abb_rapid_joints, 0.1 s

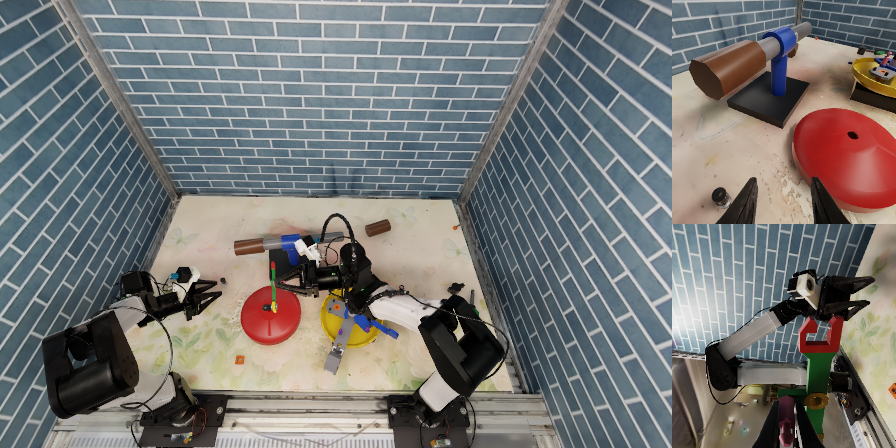R joints 39 93 48 44 -58 79, 232 62 246, -12 99 -2, 18 1 -98, 10. L joints 28 83 34 -23 72 67, 280 272 113, 52 -80 -30, -82 -56 7, 37. Camera -108 -59 899, 63 -1 -78, 0 -100 2
T_ROB_R: MoveAbsJ [38.7,92.7,47.5,44.4,-58.5,79.2], vmax, fine, tool0;
T_ROB_R: g_MoveTo 9.8;
T_ROB_L: MoveAbsJ [28.0,83.3,34.0,-22.6,72.2,67.2], vmax, fine, tool0;
T_ROB_L: g_MoveTo 37.0;

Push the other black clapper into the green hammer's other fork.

T_ROB_R: MoveAbsJ [39.6,89.9,44.0,46.3,-53.2,72.2], vmax, fine, tool0;
T_ROB_R: g_MoveTo 0.0;
T_ROB_L: MoveAbsJ [31.1,92.7,33.0,-9.7,73.6,66.2], vmax, fine, tool0;
T_ROB_L: g_MoveTo 40.5;
